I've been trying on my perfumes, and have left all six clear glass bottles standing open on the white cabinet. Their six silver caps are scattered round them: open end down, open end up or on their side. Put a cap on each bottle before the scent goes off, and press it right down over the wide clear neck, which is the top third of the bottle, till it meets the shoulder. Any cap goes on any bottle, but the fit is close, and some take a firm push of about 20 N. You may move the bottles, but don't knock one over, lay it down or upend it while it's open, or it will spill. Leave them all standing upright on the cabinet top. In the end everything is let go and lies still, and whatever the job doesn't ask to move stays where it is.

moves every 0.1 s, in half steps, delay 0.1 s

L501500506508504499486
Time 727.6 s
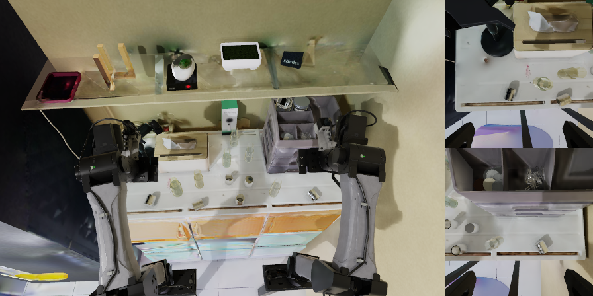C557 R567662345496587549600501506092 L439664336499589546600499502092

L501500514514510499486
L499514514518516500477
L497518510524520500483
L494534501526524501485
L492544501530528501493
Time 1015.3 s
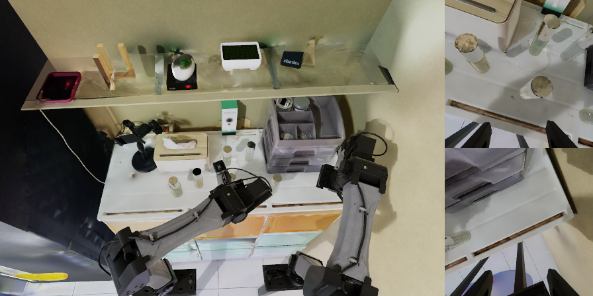C557 R583679334512594533593500464057 L503691334488575565593487533057

L495456514518498500500
L495454514518498500500
L495454514518498500500
L495454512518498500500
L495454512518498500500
L495454512518498500500
L495454514518498500500
L495454514518498500500
L495458512518498500500
L493464509516498500500
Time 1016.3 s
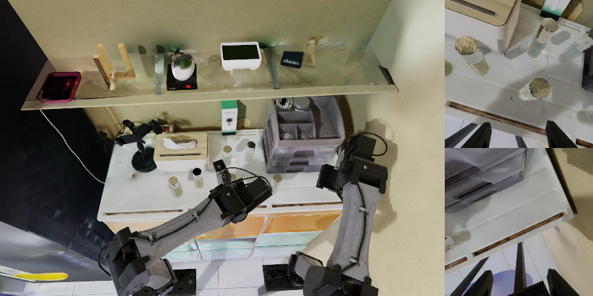C557 R583679334512594533593500464057 L503690335488574566593486533057

L493464509516500500500
L493464507514500499500
L493464507514500499500
L493464507514498499500
L493464507514498499500
L493464507514500499500
L493464507514500499500
L493464507514500499500
L493464507514500499500
L493464507514498499500
L495466508514500499500
L495470508512500499500
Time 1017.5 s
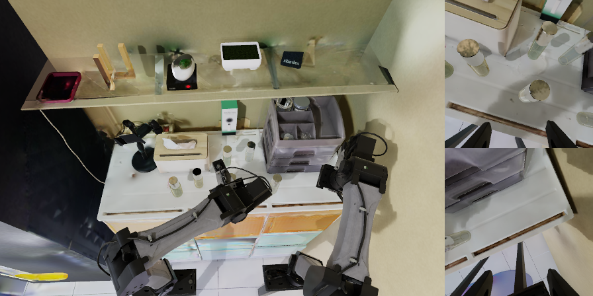C557 R583679334512594533593500464057 L503689335487573567593486533057

L497470506512500499500
L497470506512500499500
L497470506512500499500
L497472506512500499500
L497472506510500499500
L498474504510500499500
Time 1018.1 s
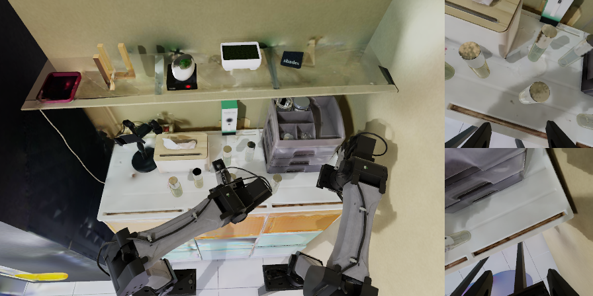C557 R583679334512594533593500464057 L502688335487572568593486533057

L500478504508500499500
L500480504508500499500
L500480504506500499500
L500480504506500499500
L500482502506500499500
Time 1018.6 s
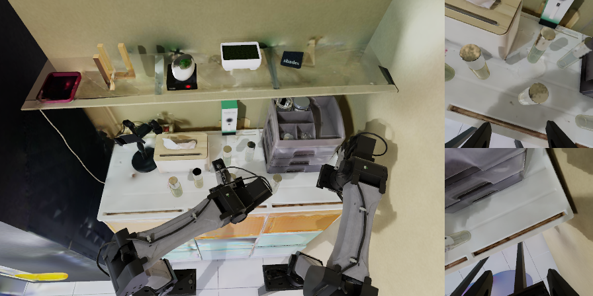C557 R583679334512594533593500464057 L502687336487572569593485533057

L498484502506500499500
L498486502506500501500
L498484502506500501500
L498484502506500499500
L498486502
L498486502
L498486502
L498486502
L498486502
L498488502
L500492502
L500496502
